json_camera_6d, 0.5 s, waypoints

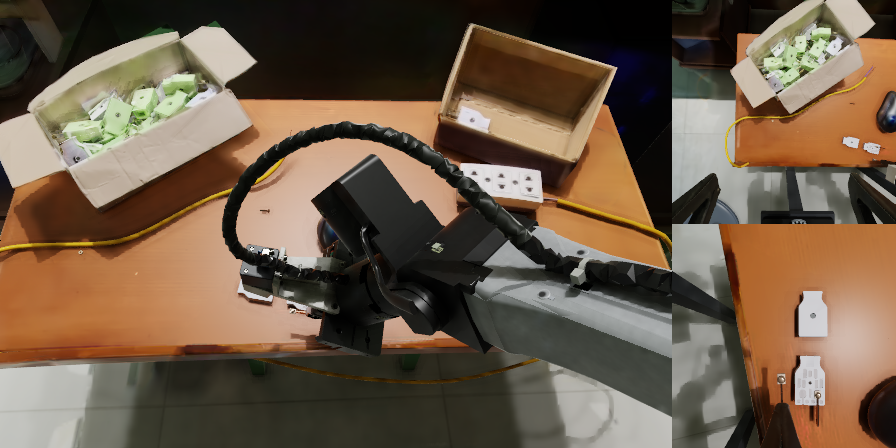R -22 96 517, -50 33 80, 16 -88 45, 0. L -284 -76 314, -3 1 100, 100 -5 3, 93. Camera 553, 2 -46 -89
{"right": {"position": [-0.022, 0.096, 0.517], "rotation": [-0.852, -0.355, -0.385, 0.160, -0.877, 0.454], "gripper": 0.000}, "left": {"position": [-0.284, -0.076, 0.314], "rotation": [-0.046, -0.999, 0.006, 0.999, -0.046, 0.030], "gripper": 0.093}}

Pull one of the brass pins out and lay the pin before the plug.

{"right": {"position": [-0.044, 0.107, 0.530], "rotation": [-0.843, -0.377, -0.385, 0.187, -0.875, 0.447], "gripper": 0.000}, "left": {"position": [-0.284, -0.076, 0.314], "rotation": [-0.046, -0.999, 0.006, 0.999, -0.046, 0.030], "gripper": 0.093}}
